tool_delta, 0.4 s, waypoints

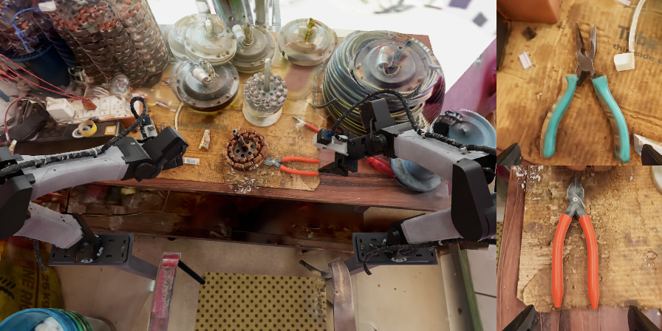R 205 846 389, -67 74 10, 14 -1 99, 70. L -257 846 399, -15 83 54, 97 2 24, 92. Camera 909, 0 92 40, 100 1 0

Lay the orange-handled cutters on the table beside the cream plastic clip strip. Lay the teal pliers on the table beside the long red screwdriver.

R502493505504503499500 L500500500500499500501
